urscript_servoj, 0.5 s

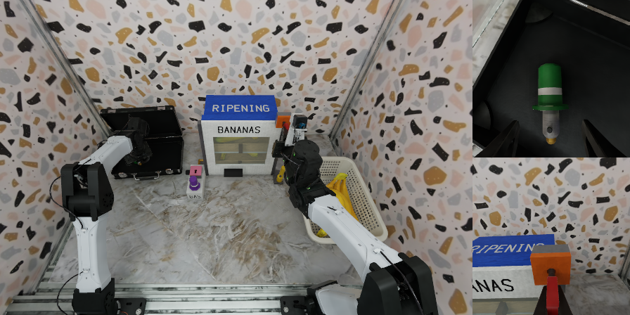R joints 16 77 54 22 15 3, 437 -226 331, 100 1 -1, 1 -100 -5, 9. L joints 0 137 116 -46 -22 -29, 551 361 57, 38 35 -86, 57 -82 -9, 65. Camera -60 -57 795, 64 -2 -77, -1 -100 1
servoj([0.2847, 1.3457, 0.9416, 0.3791, 0.2620, 0.0582]) # right
rq_move(231) # right
servoj([-0.0082, 2.3898, 2.0295, -0.8075, -0.3770, -0.5112]) # left
rq_move(80) # left

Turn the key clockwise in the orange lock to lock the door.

servoj([0.2807, 1.3487, 0.9446, 0.3776, 0.2580, -0.0002]) # right
rq_move(241) # right
servoj([0.0006, 2.4571, 2.0488, -0.7414, -0.3911, -0.5001]) # left
rq_move(82) # left
